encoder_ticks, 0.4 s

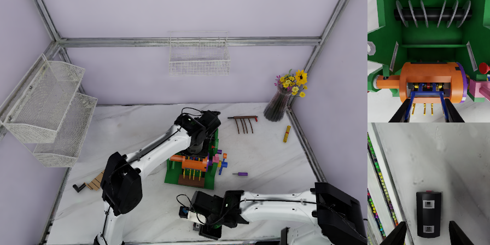R joints 71 86 47 -35 -2 -7, 90 -24 41, 4 25 -97, 98 -21 -2, 52. L joints -46 116 108 -68 -11 -35, 331 5 155, 30 -5 -95, -17 -98 0, 43. Camera -116 60 878, 64 -2 -77, -2 -100 0
2851,3029,2583,1647,2024,1971,52,1526,3366,3280,1273,1923,1652,43

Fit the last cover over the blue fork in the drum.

2855,3055,2554,1701,2032,1983,52,1526,3369,3262,1289,1923,1652,0
